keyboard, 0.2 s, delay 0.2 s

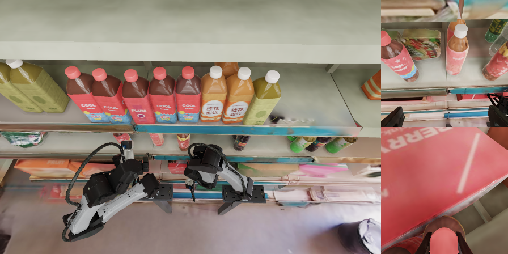R -2 1066 367, -35 64 68, -88 -48 1, 28. L -233 737 295, 5 54 84, 100 -2 -4, 93. Camera 1297, 0 86 51, 100 0 0

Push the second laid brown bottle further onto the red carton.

R> x28
